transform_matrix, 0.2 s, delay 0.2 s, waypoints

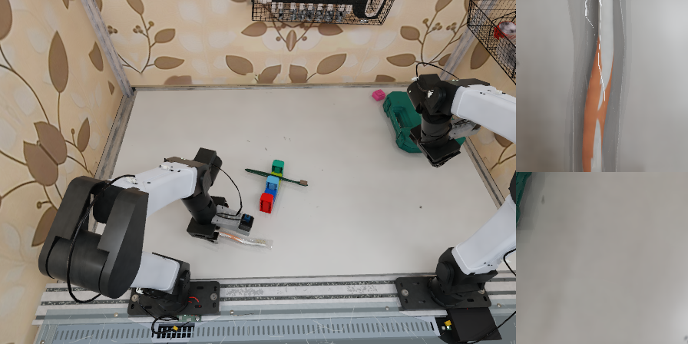R 319 -347 123, 12 -41 -90, -96 -28 0, 58. L 157 218 27, -7 -20 -98, -96 27 1, 50. Camera -175 122 748, 58 -1 -81, -2 -100 0
right matrix: 0.251 -0.961 0.119 0.319 -0.868 -0.277 -0.411 -0.347 0.428 0.000 -0.904 0.123; gripper: 0.058
left matrix: -0.261 -0.963 -0.066 0.157 -0.942 0.269 -0.200 0.218 0.210 0.010 -0.978 0.027; gripper: 0.050

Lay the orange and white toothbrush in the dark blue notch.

right matrix: 0.248 -0.962 0.115 0.319 -0.869 -0.273 -0.412 -0.348 0.427 0.002 -0.904 0.123; gripper: 0.059
left matrix: -0.254 -0.966 -0.046 0.161 -0.946 0.259 -0.198 0.215 0.203 -0.006 -0.979 0.013
